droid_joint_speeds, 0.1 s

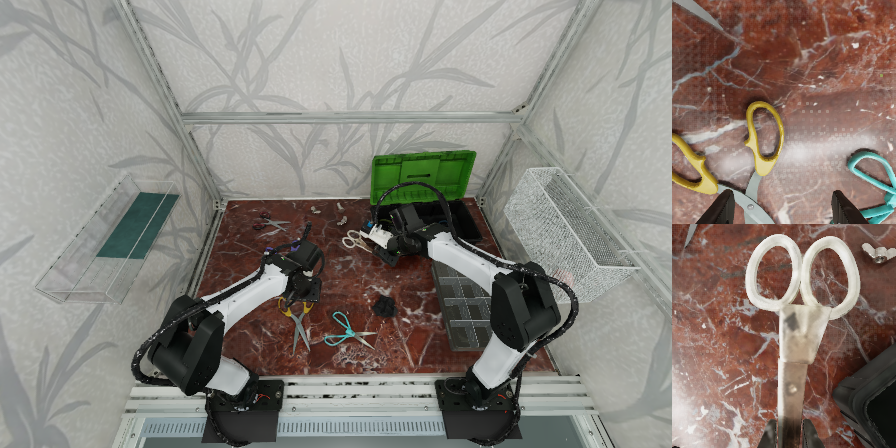R joints 26 101 75 -31 -15 -31, 380 -67 136, 36 46 -81, 86 -49 10, 13. L joints -32 85 55 -45 0 -24, 255 147 86, 21 -13 -97, -13 -99 11, 53. Camera -111 52 879, 63 1 -77, 0 -100 -1

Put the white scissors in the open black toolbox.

[-0.66, 0.50, 0.63, -0.27, -0.46, -1.34, 1.00, 0.00, 0.00, 0.00, 0.00, 0.00, 0.00, 0.42]
